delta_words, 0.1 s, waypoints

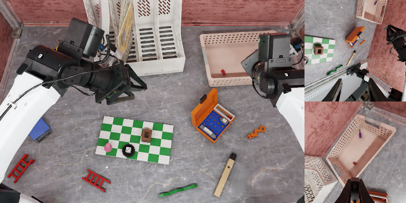R 304 646 416, 18 72 66, 65 42 -64, 12. L -44 570 292, 71 70 7, 68 -71 17, 43. Camera 847, -1 91 42, 100 1 0

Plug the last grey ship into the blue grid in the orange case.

R left 70 up 51 near 31 tipaway 24 ccw 20 tipright 11 close 12 L left 18 up 40 near 26 tipnear 30 ccw 10 tipright 8 open 2
